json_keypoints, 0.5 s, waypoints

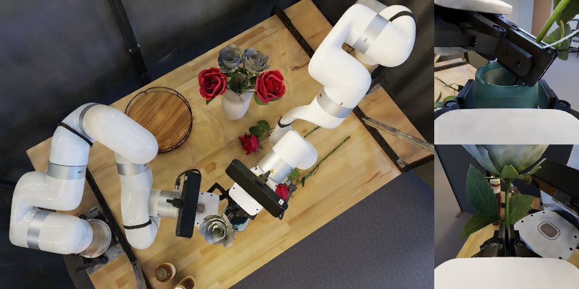R -199 161 234, -21 90 -39, 97 24 4, 4. L -204 123 183, -65 -76 -3, -76 65 0, 78. Camera -252 230 1258, 23 -15 -96, -55 -84 0
{"right": {"points": [-174.3, 53.4, 279.8, -211.2, 158.3, 233.0, -187.6, 164.2, 234.1]}, "left": {"points": [-125.4, 213.2, 187.1, -240.9, 154.6, 183.5, -166.9, 90.5, 183.1]}}

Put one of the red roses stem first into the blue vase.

{"right": {"points": [-174.4, 53.5, 280.4, -219.9, 156.1, 233.0, -179.3, 166.3, 234.6]}, "left": {"points": [-125.5, 213.3, 187.0, -236.7, 150.9, 183.4, -171.3, 94.3, 183.1]}}
